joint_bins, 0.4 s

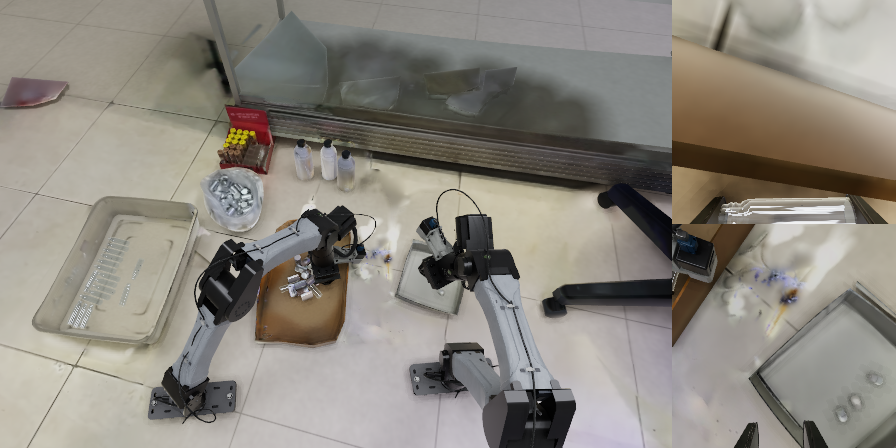R joints -3 56 49 -59 -19 -21, 222 -267 164, 41 31 -86, 41 -91 -13, 26. L joints -48 134 107 -63 0 33, 302 -20 16, 0 0 -100, -99 -16 0, 65. Camera -143 -40 989, 52 -2 -85, -8 -100 -2

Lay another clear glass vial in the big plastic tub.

128 128 128 128 128 128 74 128 123 137 115 128 128 160
